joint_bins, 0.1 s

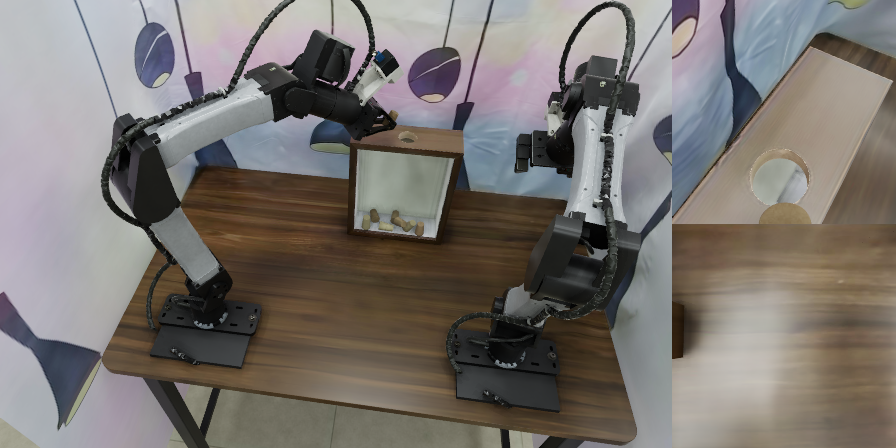R joints -11 66 82 -80 -6 -10, 236 -319 273, 45 1 -89, 2 -100 -1, 91. L joints -44 79 81 -35 13 7, 270 -24 326, 44 -73 -52, -85 -52 1, 19. Camera -491 -33 860, 67 9 -73, 14 -99 0

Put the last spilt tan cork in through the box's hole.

128 128 128 128 128 128 251 126 135 129 134 127 127 0
